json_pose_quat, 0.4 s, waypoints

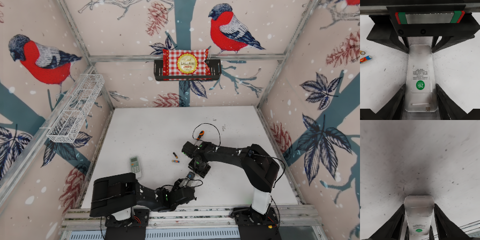R 213 -49 22, 0 0 -100, -63 -78 0, 54. L 146 6 16, 59 -48 -65, -63 -78 -1, 54. Camera -117 55 875, 64 -1 -77, -1 -100 0
{"right": {"position": [0.213, -0.049, 0.022], "rotation": [0.000, -0.942, 0.335, -0.001], "gripper": 0.054}, "left": {"position": [0.146, 0.006, 0.016], "rotation": [0.136, 0.855, -0.306, 0.395], "gripper": 0.054}}

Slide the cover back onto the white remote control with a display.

{"right": {"position": [0.211, -0.049, 0.020], "rotation": [-0.001, -0.942, 0.335, 0.005], "gripper": 0.072}, "left": {"rotation": [0.137, 0.856, -0.304, 0.395], "gripper": 0.040}}
